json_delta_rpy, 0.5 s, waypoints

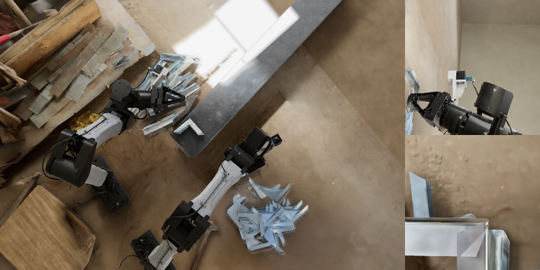R 494 -67 110, 40 -10 -91, -13 -99 5, 15. L 376 206 252, 80 -60 -1, 2 1 100, 49. Camera 242 -98 1319, 11 16 -98, 82 -58 0

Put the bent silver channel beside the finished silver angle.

{"right": {"position": {"x": 13.6, "y": -21.1, "z": -13.0}, "rotation": {"roll": 2.0, "pitch": -2.8, "yaw": 2.5}, "grip": 0.11}, "left": {"position": {"x": 0.1, "y": 0.1, "z": 0.2}, "rotation": {"roll": 0.0, "pitch": 0.0, "yaw": -0.1}, "grip": 0.53}}
